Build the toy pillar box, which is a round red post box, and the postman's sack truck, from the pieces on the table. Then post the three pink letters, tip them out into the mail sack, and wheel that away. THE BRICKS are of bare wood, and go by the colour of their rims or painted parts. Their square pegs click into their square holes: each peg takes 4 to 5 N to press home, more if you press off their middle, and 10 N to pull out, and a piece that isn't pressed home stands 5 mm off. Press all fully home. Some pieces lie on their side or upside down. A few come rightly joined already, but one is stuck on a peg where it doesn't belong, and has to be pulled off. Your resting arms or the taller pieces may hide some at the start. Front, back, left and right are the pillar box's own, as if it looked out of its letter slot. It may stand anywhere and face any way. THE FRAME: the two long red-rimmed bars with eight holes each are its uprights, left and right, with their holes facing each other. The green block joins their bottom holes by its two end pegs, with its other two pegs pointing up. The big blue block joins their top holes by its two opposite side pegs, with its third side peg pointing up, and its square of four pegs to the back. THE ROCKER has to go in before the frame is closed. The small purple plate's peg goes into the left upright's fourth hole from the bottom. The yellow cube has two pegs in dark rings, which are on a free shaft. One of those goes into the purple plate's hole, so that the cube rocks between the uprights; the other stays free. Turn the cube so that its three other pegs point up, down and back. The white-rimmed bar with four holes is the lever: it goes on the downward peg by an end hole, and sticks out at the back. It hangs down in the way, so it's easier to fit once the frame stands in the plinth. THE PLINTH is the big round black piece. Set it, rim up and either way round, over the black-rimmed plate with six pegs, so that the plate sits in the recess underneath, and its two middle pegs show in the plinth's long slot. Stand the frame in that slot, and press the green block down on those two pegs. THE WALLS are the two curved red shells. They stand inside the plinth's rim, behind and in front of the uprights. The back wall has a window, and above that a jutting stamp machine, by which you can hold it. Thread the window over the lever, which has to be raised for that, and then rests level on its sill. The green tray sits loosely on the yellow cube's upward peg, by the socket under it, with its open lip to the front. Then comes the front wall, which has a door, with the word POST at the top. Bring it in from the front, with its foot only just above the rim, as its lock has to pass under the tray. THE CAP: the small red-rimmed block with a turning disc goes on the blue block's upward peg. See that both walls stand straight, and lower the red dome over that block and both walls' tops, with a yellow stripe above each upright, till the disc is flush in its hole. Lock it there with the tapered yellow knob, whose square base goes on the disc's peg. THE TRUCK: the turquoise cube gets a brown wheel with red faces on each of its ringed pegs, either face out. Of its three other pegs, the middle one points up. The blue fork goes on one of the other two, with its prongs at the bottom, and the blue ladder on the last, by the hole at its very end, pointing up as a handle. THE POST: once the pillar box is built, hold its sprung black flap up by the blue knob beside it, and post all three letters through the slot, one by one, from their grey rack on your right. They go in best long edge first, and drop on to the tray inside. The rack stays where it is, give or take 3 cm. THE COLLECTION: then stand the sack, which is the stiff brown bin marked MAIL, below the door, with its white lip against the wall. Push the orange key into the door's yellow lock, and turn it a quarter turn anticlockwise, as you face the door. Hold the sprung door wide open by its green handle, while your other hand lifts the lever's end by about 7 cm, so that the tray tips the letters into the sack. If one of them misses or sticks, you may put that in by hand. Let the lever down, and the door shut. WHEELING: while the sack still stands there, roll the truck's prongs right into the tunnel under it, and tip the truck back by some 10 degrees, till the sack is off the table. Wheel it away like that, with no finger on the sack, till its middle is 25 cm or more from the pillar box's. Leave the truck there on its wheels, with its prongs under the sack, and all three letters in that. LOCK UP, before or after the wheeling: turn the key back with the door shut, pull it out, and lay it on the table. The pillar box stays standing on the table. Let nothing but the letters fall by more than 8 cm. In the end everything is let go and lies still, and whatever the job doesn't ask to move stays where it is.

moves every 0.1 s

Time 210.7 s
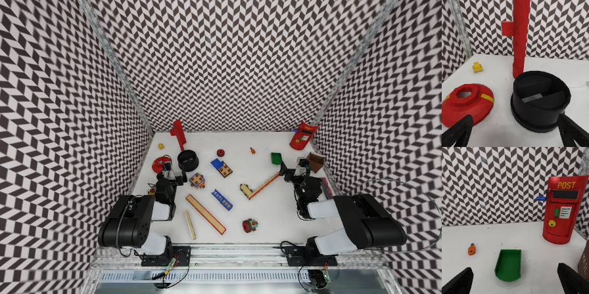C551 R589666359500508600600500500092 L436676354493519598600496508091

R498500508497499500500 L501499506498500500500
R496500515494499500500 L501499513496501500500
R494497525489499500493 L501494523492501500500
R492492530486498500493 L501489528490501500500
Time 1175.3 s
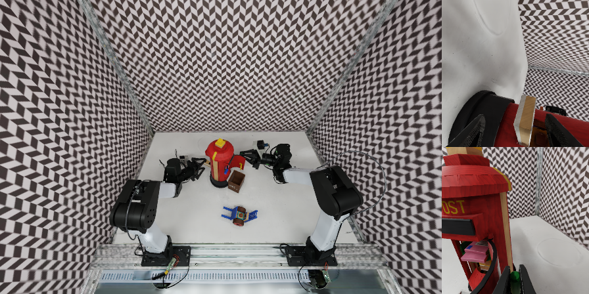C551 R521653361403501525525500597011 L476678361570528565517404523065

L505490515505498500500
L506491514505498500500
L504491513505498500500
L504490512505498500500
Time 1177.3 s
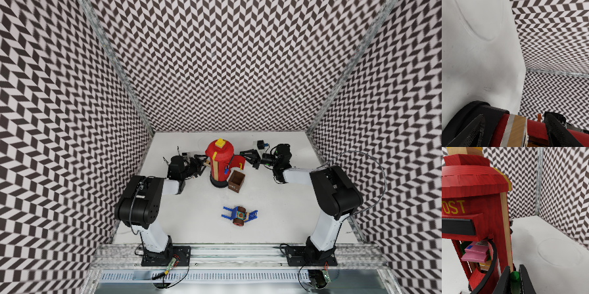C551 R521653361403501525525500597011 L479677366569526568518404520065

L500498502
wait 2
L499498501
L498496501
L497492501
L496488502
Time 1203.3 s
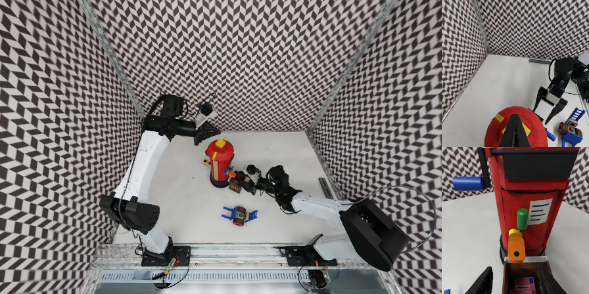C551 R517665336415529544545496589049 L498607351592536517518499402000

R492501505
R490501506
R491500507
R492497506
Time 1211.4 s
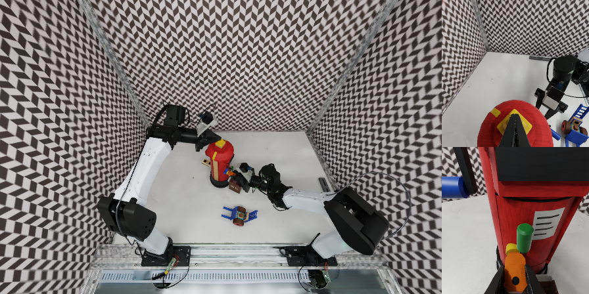C551 R511667340415528545546495589022 L498616350592535517518500402000

L493551507483494510500
L493551507482494510500
L493551507482494510500
L493551507482494510500
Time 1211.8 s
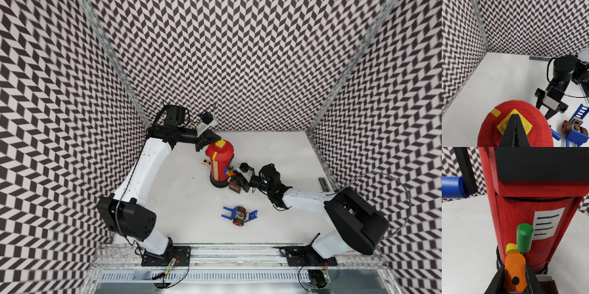C551 R511667340415528545546495589022 L498616350592535517518500402000

L493551507482494510500
L493551507482494510500
L493551507482494510500
L493551507482494510500
L493551507482494511500
L493551507482494511500
R501500501497500501490 L493551507482494510500
R501500502494501503490 L493551507482494510500
R501500502489501506490 L493551507482494510500
R501500501485500508490 L493551507482494510500
R500500500481499510490 L493551507482494511500
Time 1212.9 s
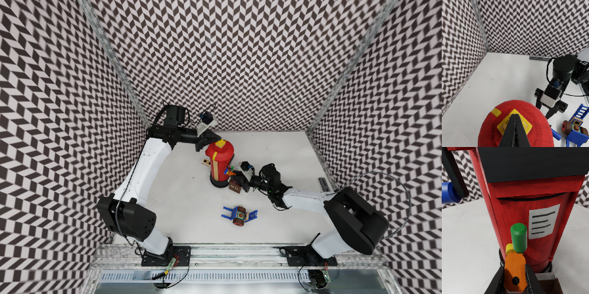C551 R511667339414528544547506588022 L498616350592535517518500402000

R499500500479499511490 L493551507482494511500
R499500501478499512490 L493551507482494510500
R498500501477499512490 L493551507482494510500
R499500501476499512490 L493551507482494511500
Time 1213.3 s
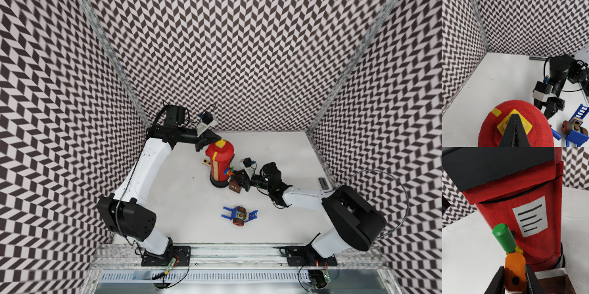C551 R511667339411526539545528585022 L498616350592535517518500402000

R499500501476499512490 L493551507482494511500
R499500500476499512490 L493551507482494511500
R499500501476499512490 L493551507482494511500
R499500501476499512490 L493551507482494511500
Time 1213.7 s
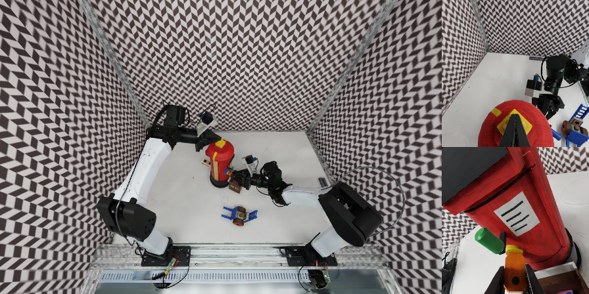C551 R511667339409523533540551576022 L498616350592535517518500402000

R499499501476498511490 L493551507482494511500
R500499501477499511490 L493551507482494511500
R500499501477499511490 L493551507482494511500
R500500501477499512490 L493551507482494511500
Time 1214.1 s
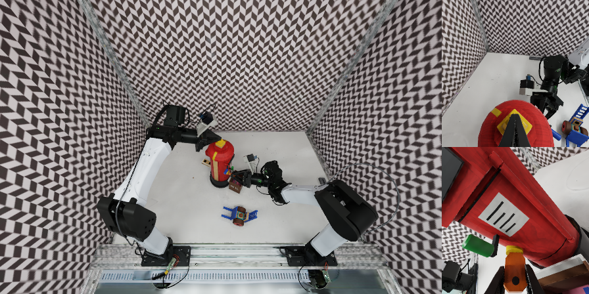C551 R511667339406519528533570563022 L498616350592535517518500402000

R499499500476499512490 L493551507482494511500
R500499500476499512490 L493551507482494511500
R500499500476499512490 L493551507482494511500
R500499500477499512490 L493551507482494511500
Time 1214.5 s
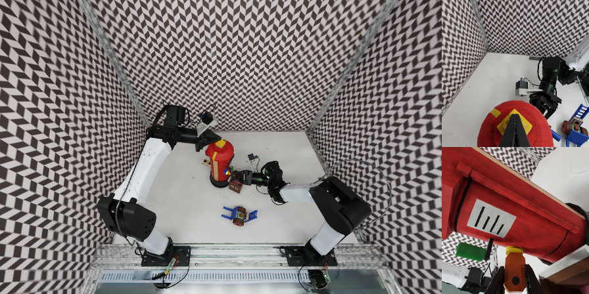C551 R510667340404514524524586546022 L498616350592535517518500402000

R500499500477499512490 L493551507482494511500
R501499500477499512490 L493551507482494511500
R502499500477499512490 L493551507482494511500
R502499500478499512490 L493551507482494511500
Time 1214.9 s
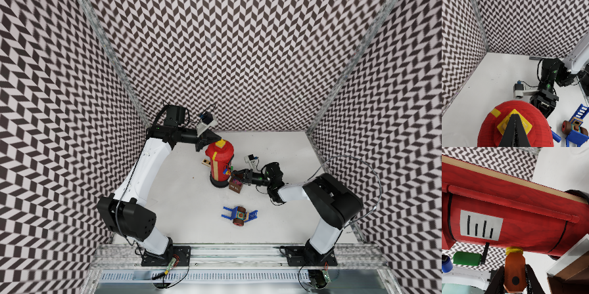C551 R510667340403508522513596526022 L498616350592535517518500402000

R502499500478499511490 L493551507482494511500
R502499500480499510490 L493551507482494511500
R502499500482499509490 L493551507482494511500
R502499500485499508490 L493551507482494511500
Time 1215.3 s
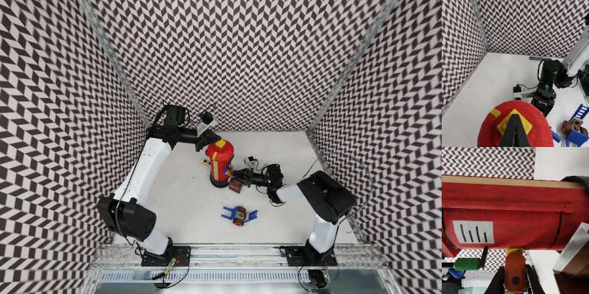C551 R510667339402502521504600507022 L498616350592535517518500402000

R502499500487499506490 L493551507482494511500
R502499500490500505490 L493551507482494511500
R502500501492500504490 L493551507482494511500
R502500502495500503490 L493551507482494511500
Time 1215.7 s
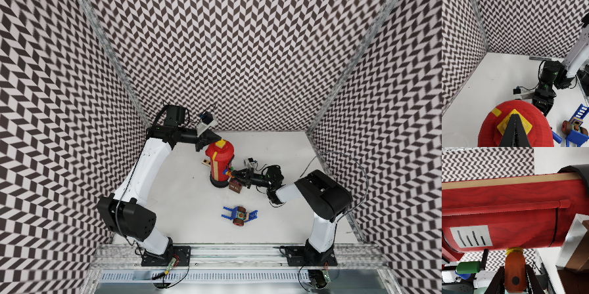C551 R510667339402500520499600497022 L498616350592535517518500402000

R501500502497500502490 L493551507482494511500
R501500501 L493551507482494511500
R502500502 L493551507482494511500
R502500502 L493551507482494511500
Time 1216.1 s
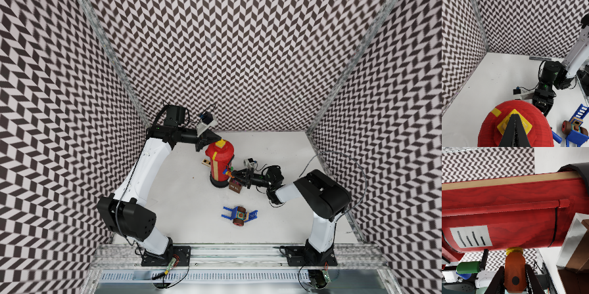C551 R510667339402499520498600496022 L498616350592535517518500402000

R502500502 L493551507482494511500
R501500502 L493551507482494511500
R501500502 L493551507482494511500
R501500502 L493551507482494511500
R501500502 L493551507482494511500
R501500502 L493551507482494511500
R501500502 L493551507482494511500
L493551507482494511500
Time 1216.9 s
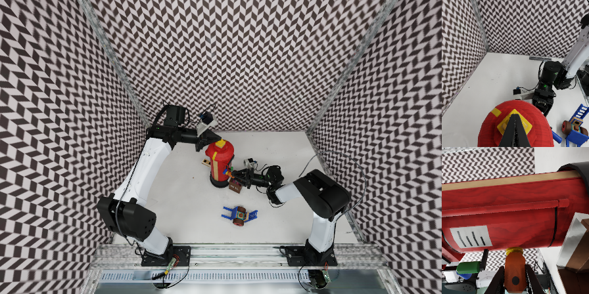C551 R510667339402499520498600496022 L498616350592535517518500402000

L493551507482494511500
L493551507482494511500
L493551507482494511500
L493551507482494511500
L493551507482494511500
L493551507482494511500
L493551507482494511500
L493551507482494511500
R499500501510501494490 L493551507482494511500
R498501500519500489490 L493551507482494511500
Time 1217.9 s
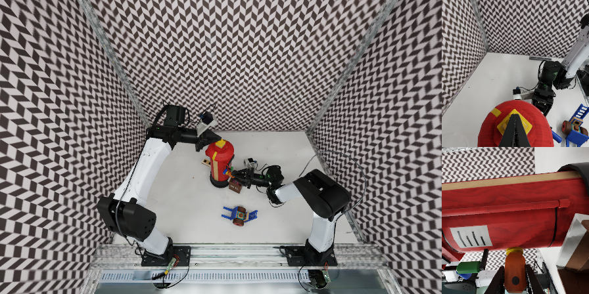C551 R510667339402499519498600496022 L498616350592535517518500402000

R499501499518500490490 L493551507482494511500
R499501499513500492490 L493551507482494511500
R500501499509500495490 L493551507482494511500
R502501499506501496490 L493551507482494511500
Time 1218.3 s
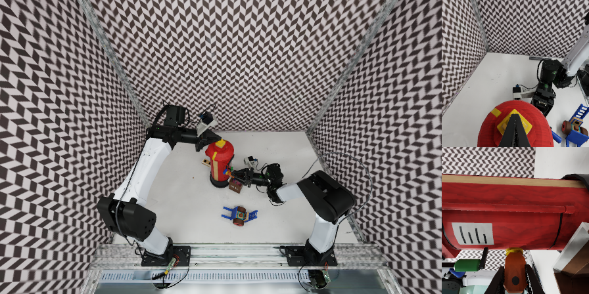C551 R510667339402503519504600508022 L498616350592535517518500402000

R503501498504501497490 L493551507482494511500
R503501498503501497490 L493551507482494511500
R505501497503501498490 L493551507482494511500
R506501496503501498490 L493551507482494511500
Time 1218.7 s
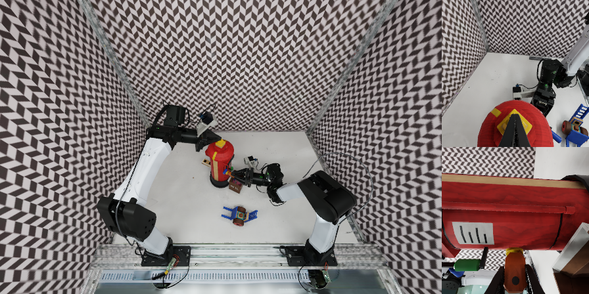C551 R510667339402503519505599509022 L498616350592535517518500402000

R507501495503501498490 L493551507482494511500
R508501495503501498490 L493551507482494511500
R508501495503501498490 L493551507482494511500
R508501495503501498490 L493551507482494511500
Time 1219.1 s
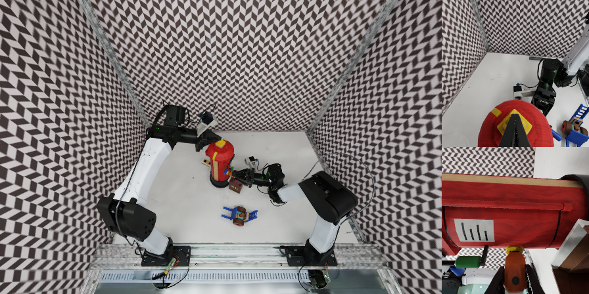C551 R511667339402503519505599509022 L498616350592535517518500402000

R507501495503501498490 L493551507482494511500
R505501496503501498490 L493551507482494511500
R504501496503501498490 L493551507482494511500
R504501497503501498490 L493551507482494511500
R504501496503500498490 L493551507482494511500
R504501496503500498490 L493551507482494511500
